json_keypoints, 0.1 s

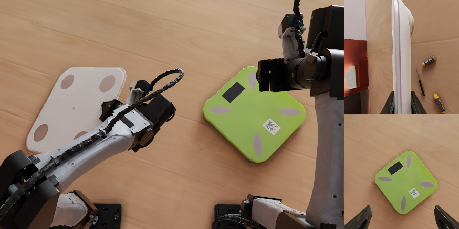R 300 -248 291, 47 4 -88, 10 -99 1, 87. L 281 166 132, 59 59 -55, -19 -56 -81, 22. Camera -13 -12 849, 36 0 -93, 1 -100 0
{"right": {"points": [242.7, -253.6, 396.5, 294.1, -195.2, 290.6, 305.3, -301.5, 291.4]}, "left": {"points": [209.7, 95.3, 198.2, 276.7, 154.1, 115.1, 284.9, 177.8, 149.2]}}

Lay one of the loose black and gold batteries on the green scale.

{"right": {"points": [261.2, -232.2, 385.7, 311.9, -173.2, 281.4, 329.5, -272.5, 282.5]}, "left": {"points": [215.9, 107.6, 225.5, 284.7, 168.2, 147.4, 290.0, 179.2, 163.2]}}
